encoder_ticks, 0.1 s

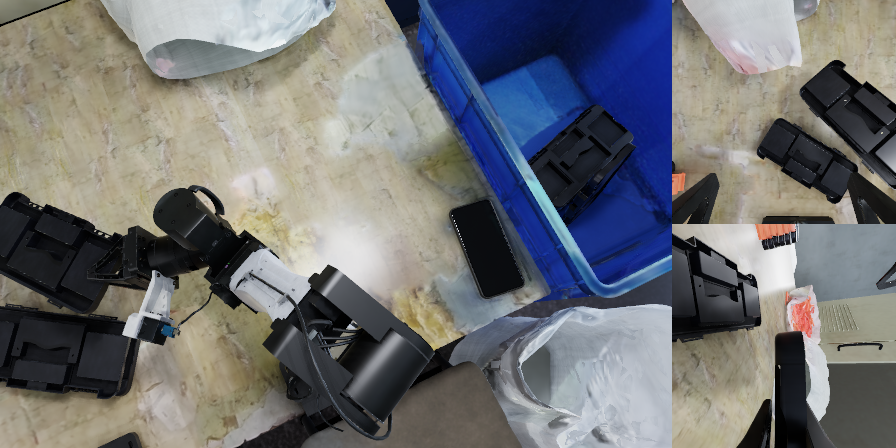R joints 26 79 23 36 -50 -96, 240 42 156, 21 95 -21, 21 17 96, 21. L joints 12 76 97 -85 6 10, 268 261 309, 46 0 -89, 0 -100 0, 95. Camera -5 -204 858, 24 -11 -96, -42 -91 0
2347,2948,2315,2454,1484,954,21,2189,2911,3152,1085,2113,2167,95

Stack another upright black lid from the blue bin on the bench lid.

2408,2931,2316,2438,1483,950,0,2189,2911,3152,1085,2113,2167,95
